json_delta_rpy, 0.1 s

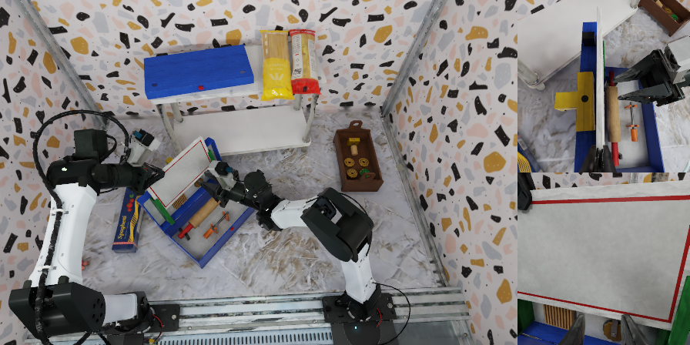R 354 123 166, 47 88 -4, 88 -47 -2, 32. L 320 227 258, 44 -59 -68, -66 -72 20, 5. Camera -121 -12 949, 53 -3 -85, -5 -100 0

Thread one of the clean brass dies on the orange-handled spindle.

{"right": {"grip": 0.35}, "left": {"position": {"x": 0.5, "y": 0.2, "z": 0.2}, "rotation": {"roll": 0.1, "pitch": -0.1, "yaw": -0.2}, "grip": 0.00}}
